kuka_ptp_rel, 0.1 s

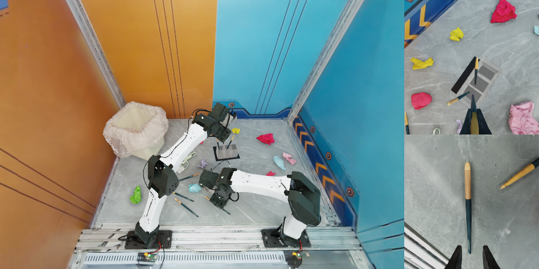R joints 63 101 72 -60 0 9, 143 -19 59, 0 2 -100, 81 -59 -1, 24. L joints -39 124 131 -59 2 9, 424 -50 227, 45 -42 -79, -74 -67 -6, 6. Camera -121 64 867, 65 0 -76, -1 -100 -1

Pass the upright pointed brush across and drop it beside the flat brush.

R: PTP_REL {A1 -0.12, A2 0.02, A3 0.07, A4 -0.02, A5 -0.19, A6 -0.14}
R: GRIP(24.2)
L: PTP_REL {A1 -0.01, A2 -0.15, A3 -0.27, A4 0.14, A5 0.00, A6 -0.01}
L: GRIP(0.0)
